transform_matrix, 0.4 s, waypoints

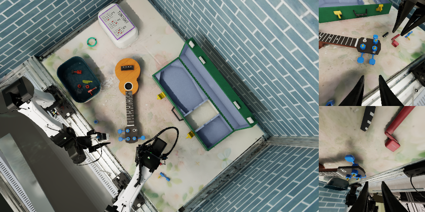R 178 -183 105, -18 32 -93, -71 -69 -10, 27. L 94 -36 103, 64 -43 -64, -47 -87 12, 31. Camera 307 -181 1269, 8 10 -99, 77 -64 0
right matrix: 0.675 -0.715 -0.182 0.178 -0.648 -0.693 0.317 -0.183 -0.352 -0.096 -0.931 0.105; gripper: 0.027
left matrix: 0.610 -0.470 0.638 0.094 -0.223 -0.874 -0.431 -0.036 0.760 0.121 -0.638 0.103; gripper: 0.031

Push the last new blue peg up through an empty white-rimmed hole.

right matrix: 0.472 -0.869 0.151 0.189 -0.876 -0.442 0.193 -0.306 -0.101 -0.223 -0.970 0.078; gripper: 0.026
left matrix: 0.705 -0.180 0.686 0.083 -0.105 -0.983 -0.151 0.047 0.702 0.034 -0.712 0.059
